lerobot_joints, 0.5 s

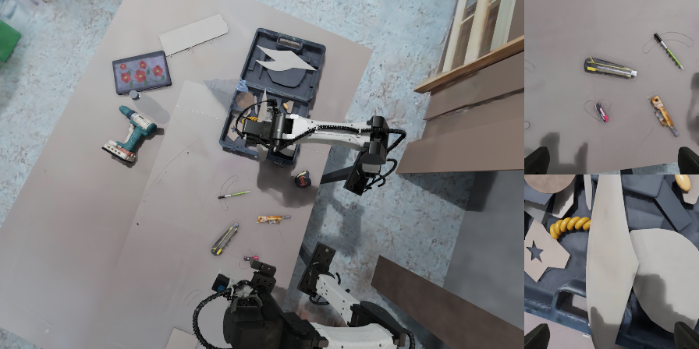R joints 16 115 103 -68 18 79, 418 -159 142, 23 -25 -94, -88 -46 -9, 94. L joints 13 78 99 -83 6 12, 280 278 316, 47 0 -88, -1 -100 0, 94. Camera 337 56 938, 4 -8 -100, -90 -45 0
{"right_j1.pos": 16.5, "right_j2.pos": 115.4, "right_j3.pos": 102.6, "right_j4.pos": -68.4, "right_j5.pos": 18.0, "right_j6.pos": 78.7, "right_grip.pos": 100, "left_j1.pos": 13.2, "left_j2.pos": 77.5, "left_j3.pos": 98.6, "left_j4.pos": -83.4, "left_j5.pos": 6.2, "left_j6.pos": 12.3, "left_grip.pos": 100}

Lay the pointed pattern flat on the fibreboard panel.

{"right_j1.pos": 18.0, "right_j2.pos": 121.5, "right_j3.pos": 108.5, "right_j4.pos": -72.2, "right_j5.pos": 20.1, "right_j6.pos": 87.4, "right_grip.pos": 100, "left_j1.pos": 13.2, "left_j2.pos": 77.5, "left_j3.pos": 98.6, "left_j4.pos": -83.4, "left_j5.pos": 6.2, "left_j6.pos": 12.3, "left_grip.pos": 100}
